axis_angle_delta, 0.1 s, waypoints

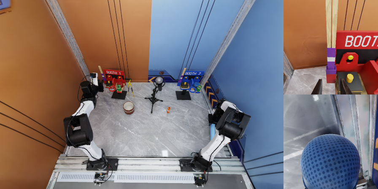R 273 -508 23, -16 -9 -98, -32 -94 14, 38. L 522 370 255, 98 -14 -17, -14 -99 0, 27. Camera -122 41 892, 63 1 -78, 1 -100 -1

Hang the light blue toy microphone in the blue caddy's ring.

right position: -1.0 0.0 2.0; rotation: 0.24 -0.34 0.91 0.7; gripper: 0.0
left position: 0.0 0.0 0.0; rotation: -0.78 -0.22 0.59 0.3; gripper: 2.7
